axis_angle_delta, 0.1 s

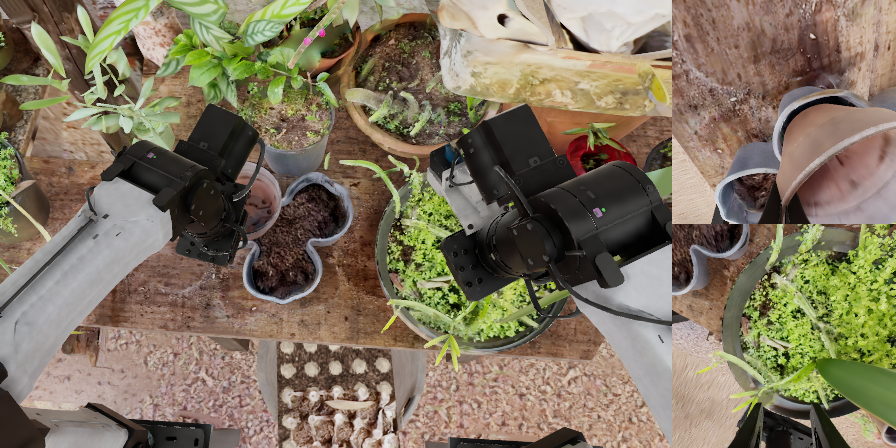R 232 -151 221, 17 9 -98, 50 -86 1, 36. L 288 151 109, 16 -3 -99, 96 -22 16, 4. Camera 51 -7 797, 35 2 -94, 5 -100 0

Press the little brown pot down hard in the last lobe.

right position: 0.0 0.0 0.0; rotation: -0.46 0.83 0.32 0.1; gripper: 3.6
left position: 0.3 0.0 -1.3; rotation: 0.11 -0.97 0.22 2.2; gripper: 0.0
